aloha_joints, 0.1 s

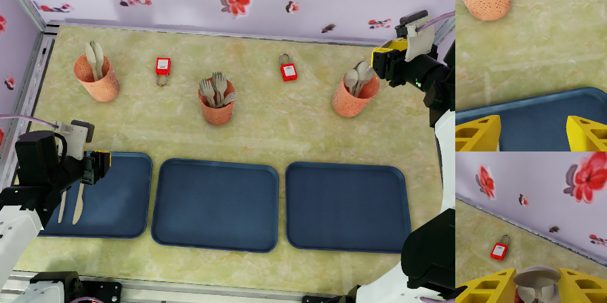R joints -11 108 95 -22 -34 -24, 536 -331 259, 79 40 -47, 47 -88 6, 31. L joints 4 68 33 -14 11 9, 315 300 101, 66 -13 -74, -16 -99 4, 50. Camera 57 -23 879, 34 1 -94, 7 -100 1
[0.068, 1.185, 0.584, -0.242, 0.197, 0.158, 0.53, -0.196, 1.879, 1.663, -0.376, -0.602, -0.427, 0.33]

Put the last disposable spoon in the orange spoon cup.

[0.061, 1.142, 0.572, -0.164, 0.163, 0.143, 0.54, -0.202, 1.971, 1.669, -0.418, -0.547, -0.407, 0.00]
